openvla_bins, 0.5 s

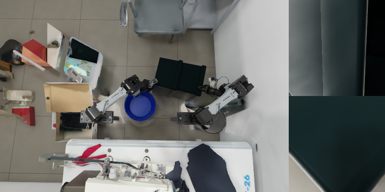R 72 -105 1363, 63 -29 72, 50 86 -10, 38. L 486 -71 1311, -62 -29 72, 67 28 69, 29. Camera 1705, 0 -16 -99

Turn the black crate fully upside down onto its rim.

128 129 128 127 128 128 97 128 128 128 127 130 128 0
